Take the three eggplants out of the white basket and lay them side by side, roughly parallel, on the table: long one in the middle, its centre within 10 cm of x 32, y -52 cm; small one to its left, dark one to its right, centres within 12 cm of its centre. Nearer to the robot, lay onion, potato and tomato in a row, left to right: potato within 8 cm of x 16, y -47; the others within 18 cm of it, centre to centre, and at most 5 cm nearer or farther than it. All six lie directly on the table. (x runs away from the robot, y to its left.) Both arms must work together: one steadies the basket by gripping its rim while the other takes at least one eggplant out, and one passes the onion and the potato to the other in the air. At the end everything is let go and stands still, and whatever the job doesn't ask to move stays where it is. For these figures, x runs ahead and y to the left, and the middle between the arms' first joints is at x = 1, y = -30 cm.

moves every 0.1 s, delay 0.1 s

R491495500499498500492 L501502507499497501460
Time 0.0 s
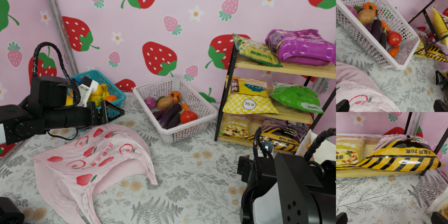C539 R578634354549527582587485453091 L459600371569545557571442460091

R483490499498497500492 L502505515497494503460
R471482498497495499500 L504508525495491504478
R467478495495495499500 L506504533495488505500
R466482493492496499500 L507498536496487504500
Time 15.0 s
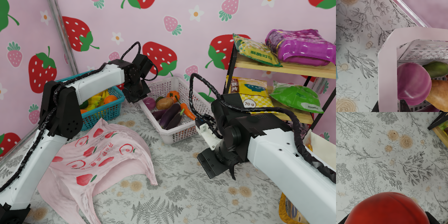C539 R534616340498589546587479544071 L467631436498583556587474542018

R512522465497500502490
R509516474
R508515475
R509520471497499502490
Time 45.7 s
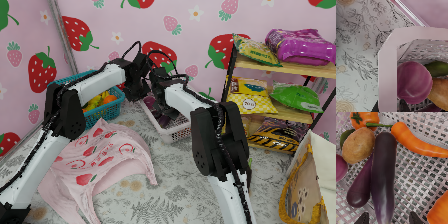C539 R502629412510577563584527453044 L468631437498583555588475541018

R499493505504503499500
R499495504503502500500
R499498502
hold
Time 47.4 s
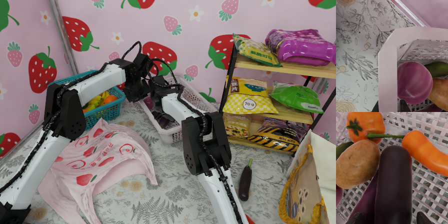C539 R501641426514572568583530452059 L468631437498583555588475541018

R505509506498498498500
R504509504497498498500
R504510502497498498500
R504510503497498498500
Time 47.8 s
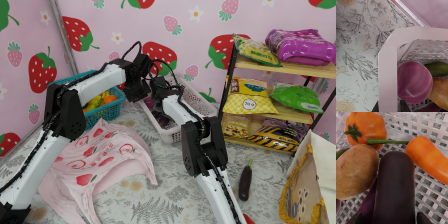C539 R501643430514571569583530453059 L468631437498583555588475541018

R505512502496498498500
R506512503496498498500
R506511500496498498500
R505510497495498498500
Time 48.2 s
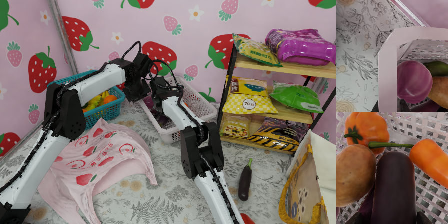C539 R501644433514570570583531453059 L468631437498583555588475541018

R504509495495497498500
R504509495495497498500
R504509494495497498500
R504509494495498499500
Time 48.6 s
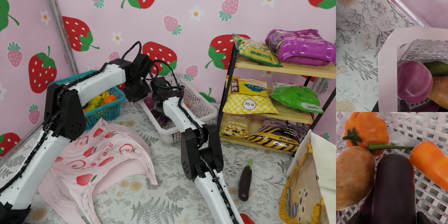C539 R502645433514570570583531453059 L468631437498583555588475541018

R503509493495498499500
R503508492494498499500
R502507493495498499500
R501507493495498499500
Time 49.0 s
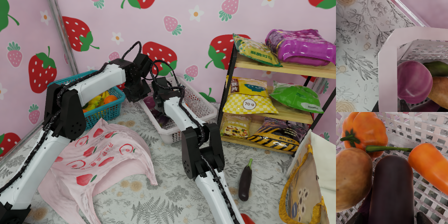C539 R503645433514570570583531454059 L468631437498583555588475541018

R500507493496499499500
R499506494496499499500
R498506495497499499500
R497505497
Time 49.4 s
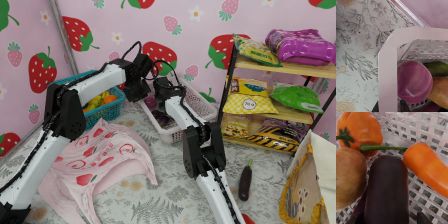C539 R504646432514572568584528453059 L468631437498583555588475541018

R497504501
R496499506503501501500
R496495509505501502500
R497495507505501502500
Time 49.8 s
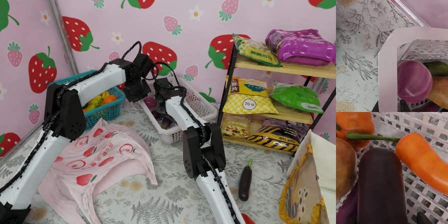C539 R505648430514575565585525453059 L468631437498583555588475541018

R498495505504501501500
R498495504503501501500
R498494503
R499494503
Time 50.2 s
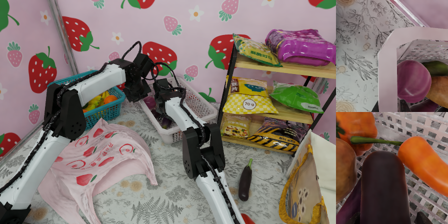C539 R504648431515574566584526453059 L468631437498583556587474541018

R499494502
R499495501
R499495501
R499495501502501501475
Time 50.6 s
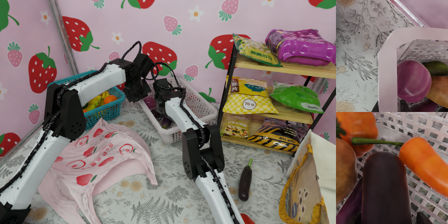C539 R504648432514573566584526453059 L468631437498583556587474541018

R499495501502500501475
R500494501501500501485
R502494500501500500489
R501493500501500500489
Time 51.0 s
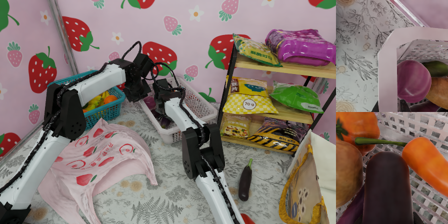C539 R504648432514573567584527453045 L468631437498583556587474541018

R502492500501500500489
R502491500
R502491500
R501490500
R502490500
R502480500503500501490
R502471500504500501490
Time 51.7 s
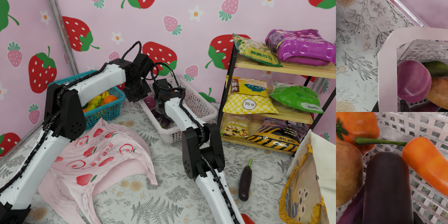C539 R504648432514573567584527453045 L468631437498583556587474541018

R502451500508500502490
R501430503512500504490
R504415498515500505490
R503424501515500505490
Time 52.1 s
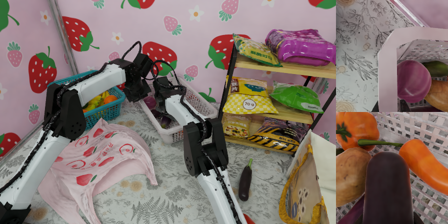C539 R504642430513572568584528453045 L468631437498583556587474541018

R507425495515501505490
R508440494513501504490
R511454488510501503490
R509464494509500502490
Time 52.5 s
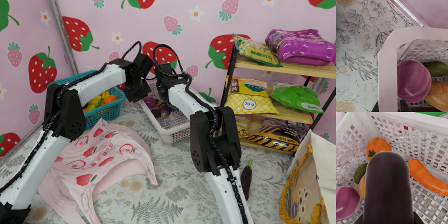C539 R505626426511567574583535456045 L468631437498583556587474541018

R506469501509500502490
R503474505508500502490
R503479504506500501490
R503480503505500501490
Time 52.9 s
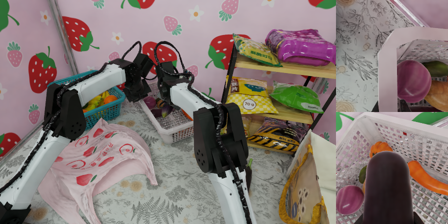C539 R506623425510564576583537457045 L468631437498583556587474541018

R504480503505500501490
R503481502505500501490
R502483501504500501490
R502489501
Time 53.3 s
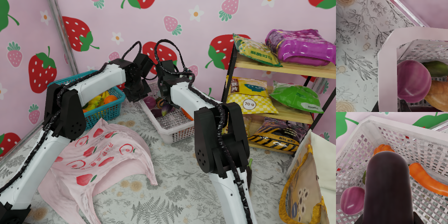C539 R505619425509562578582539459045 L468631437498583556587474541018

R502497501
R502504501
R502505500
R501505500
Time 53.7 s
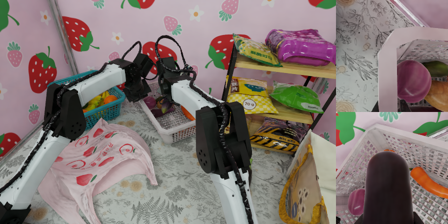C539 R506616426509560579582541460045 L468631437498583556587474541018

R501505500
R500505500
R500505500
R500505500
R500505500
R500504500
R500504500 L500500500500500500533
R500504500 L500500500500500500533
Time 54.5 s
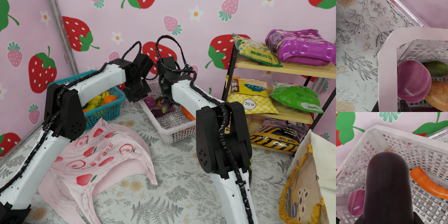C539 R506616426509560579582541460044 L468631437498583555588475541025

R500504500 L501498502501500499519
R500504500 L503496505503500498500
R500504500 L503496506503500498500
R500504500 L503495506504500498500
